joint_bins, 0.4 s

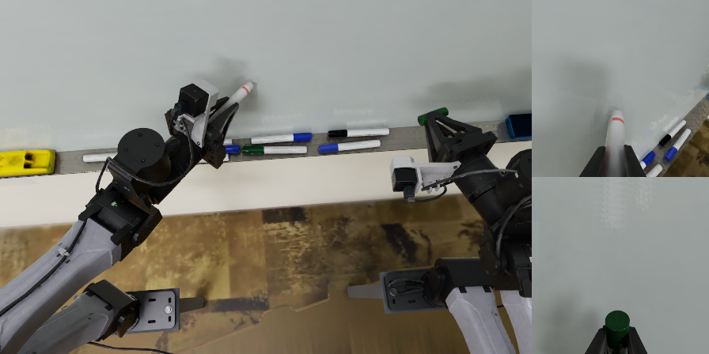R joints -3 27 28 -16 -18 -96, 259 -262 248, 92 28 -26, 25 8 96, 17. L joints -36 66 36 21 5 0, 312 67 253, 74 -65 -17, -66 -75 0, 16. Camera 16 21 811, 29 -1 -96, -7 -100 -1

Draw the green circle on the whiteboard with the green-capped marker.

128 128 128 128 128 128 0 111 169 114 193 112 125 0
